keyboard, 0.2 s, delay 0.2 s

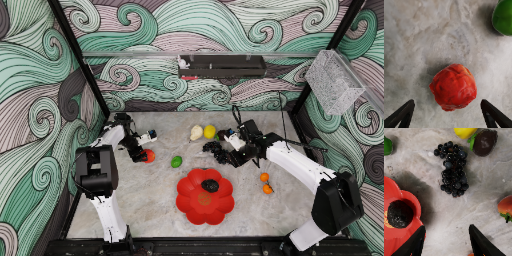R 187 747 461, -25 91 33, 82 1 57, 63. L -241 812 534, 28 94 19, 46 4 -88, 93. Camera 883, 0 76 64, 100 0 0

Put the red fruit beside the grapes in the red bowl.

R> d20 f4 w14 k1 e4 L> d1 f4 w1
